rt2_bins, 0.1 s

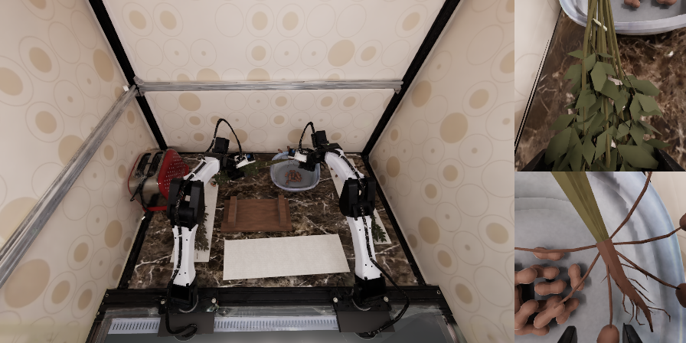R 596 -167 88, 45 34 -83, 89 -27 37, 34. L 543 127 117, 43 -55 -72, -90 -23 -36, 76. Camera -127 67 896, 64 -1 -77, -1 -100 0

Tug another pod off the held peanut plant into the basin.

0 128 128 130 128 128 127 161 128 128 129 127 127 128 154
